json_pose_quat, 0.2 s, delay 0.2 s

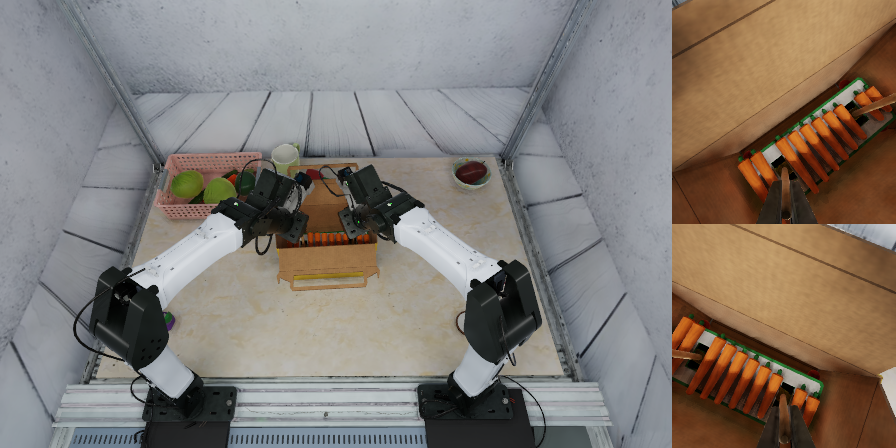R 383 -64 189, 53 28 -80, 47 -88 1, 7. L 374 62 186, 49 -35 -80, -55 -84 3, 7. Camera -140 -36 950, 55 1 -83, 0 -100 -2
{"right": {"position": [0.383, -0.064, 0.189], "rotation": [0.074, -0.920, -0.231, -0.307], "gripper": 0.007}, "left": {"position": [0.374, 0.062, 0.186], "rotation": [0.103, 0.910, -0.265, 0.300], "gripper": 0.007}}

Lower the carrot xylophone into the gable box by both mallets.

{"right": {"position": [0.385, -0.063, 0.179], "rotation": [0.075, -0.918, -0.231, -0.313], "gripper": 0.000}, "left": {"position": [0.376, 0.065, 0.176], "rotation": [0.099, 0.910, -0.265, 0.305], "gripper": 0.000}}
